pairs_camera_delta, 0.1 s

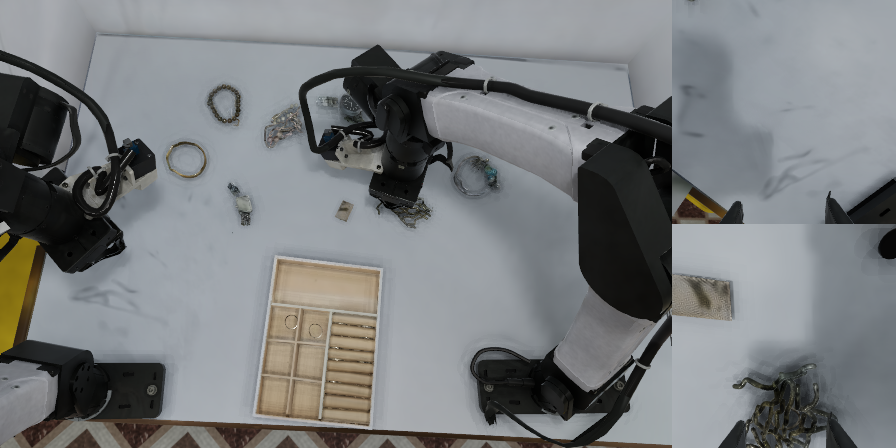R 86 -49 726, -2 34 94, 31 -89 33, 40. L -280 14 592, 8 22 97, 70 68 -21, 40. Camera 702, 3 -32 -95

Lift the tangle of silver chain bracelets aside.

R: position x=-7 y=+0 z=+5 rotation rx=+0.6 ry=-0.4 rz=-1.3 grip=+1 | L: position x=-2 y=-4 z=-2 rotation rx=+0.7 ry=+0.1 rz=-0.6 grip=+1
